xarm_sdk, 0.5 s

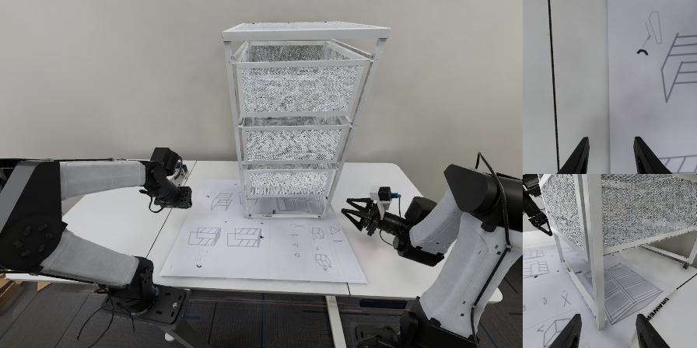R 335 -223 95, 44 90 -5, 90 -44 -1, 51. L 282 332 67, 39 3 -92, 9 -100 0, 43. Camera -117 -25 582, 75 14 -64, 17 -99 -2
right.set_servo_cartesian([334.8, -222.8, 94.7, -168.2, -87.0, 52.0])
right.set_gripper_position(462)
left.set_servo_cartesian([282.2, 331.9, 66.7, 180.0, -22.8, 5.2])
left.set_gripper_position(385)

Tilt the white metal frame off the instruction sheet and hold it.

right.set_servo_cartesian([333.1, -219.4, 94.7, -155.9, -87.0, 41.2])
right.set_gripper_position(454)
left.set_servo_cartesian([282.2, 331.7, 66.7, 180.0, -22.8, 5.2])
left.set_gripper_position(375)
